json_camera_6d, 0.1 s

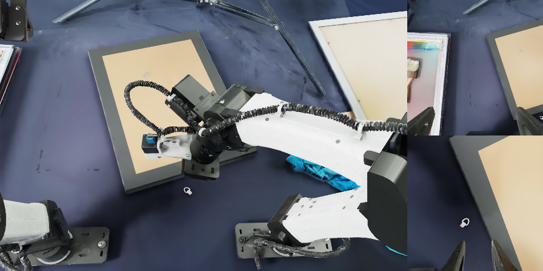R -29 68 694, -32 46 83, 4 -87 49, 32. L -323 -166 514, -10 -2 100, 100 -1 10, 94. Camera 721, 8 -47 -88
{"right": {"position": [-0.029, 0.068, 0.694], "rotation": [-0.945, -0.189, -0.266, 0.035, -0.870, 0.492], "gripper": 0.032}, "left": {"position": [-0.323, -0.166, 0.514], "rotation": [-0.003, -1.000, -0.025, 0.995, -0.005, 0.095], "gripper": 0.094}}

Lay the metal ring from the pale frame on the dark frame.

{"right": {"position": [-0.027, 0.074, 0.703], "rotation": [-0.899, -0.423, -0.114, 0.328, -0.822, 0.465], "gripper": 0.033}, "left": {"position": [-0.323, -0.166, 0.514], "rotation": [-0.002, -1.000, -0.025, 0.995, -0.005, 0.095], "gripper": 0.094}}
